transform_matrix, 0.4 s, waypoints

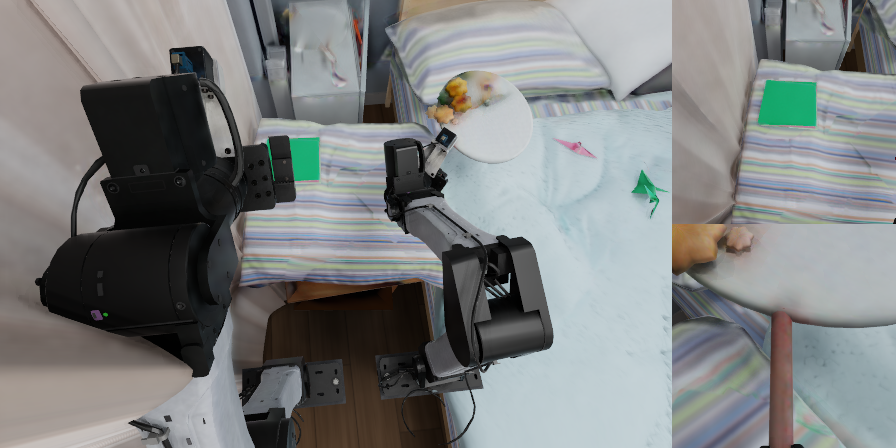R 421 -208 345, 62 -59 -52, -71 -70 -5, 11. L 268 139 667, 76 0 -65, 0 -100 0, 95. Camera 28 37 1008, 38 -2 -92, -10 -100 -2
right matrix: 0.340 -0.709 0.618 0.421 -0.400 -0.704 -0.587 -0.208 0.851 -0.047 -0.523 0.345; gripper: 0.011
left matrix: 0.647 -0.004 0.762 0.268 -0.005 -1.000 -0.002 0.139 0.762 -0.002 -0.647 0.667; gripper: 0.095

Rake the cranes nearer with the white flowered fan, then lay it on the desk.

right matrix: 0.152 -0.698 0.700 0.443 -0.319 -0.705 -0.634 -0.338 0.935 -0.127 -0.330 0.395; gripper: 0.000
left matrix: 0.648 -0.003 0.762 0.268 -0.004 -1.000 -0.001 0.139 0.762 -0.003 -0.648 0.667
